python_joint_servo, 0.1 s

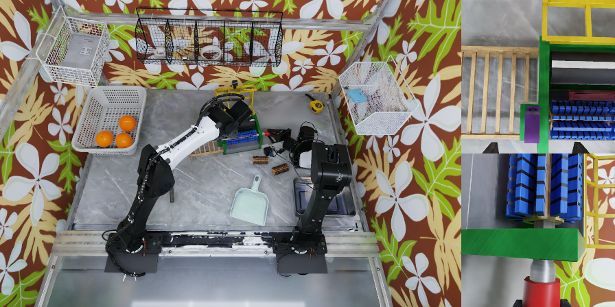R joints -5 115 46 43 -45 -100, 457 -220 70, 69 66 -29, 31 9 95, 24. L joints -46 129 126 -68 -27 -54, 404 -8 161, 53 11 -84, 19 -98 0, 50. Camera -161 -26 981, 49 -2 -87, 0 -100 2
right.servo_j([-0.087, 1.999, 0.798, 0.759, -0.791, -1.751])
right.gripper.move(0.024)
left.servo_j([-0.800, 2.245, 2.193, -1.188, -0.469, -0.944])
left.gripper.move(0.050)

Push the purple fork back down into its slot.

right.gripper.move(0.018)
left.servo_j([-0.797, 2.246, 2.192, -1.186, -0.472, -0.943])
